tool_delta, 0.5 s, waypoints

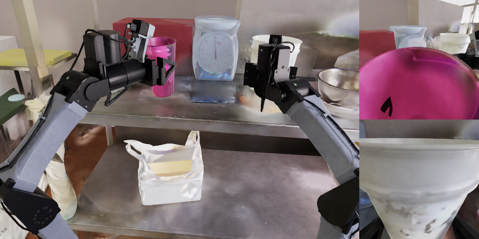R 281 234 778, 36 7 93, 93 -1 -36, 92. L -43 186 689, 64 -1 77, 77 0 -64, 70. Camera 767, 1 46 89, 100 -2 0

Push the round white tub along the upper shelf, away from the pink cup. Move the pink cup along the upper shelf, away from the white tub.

R505500468500500500500 L500461501511501500490
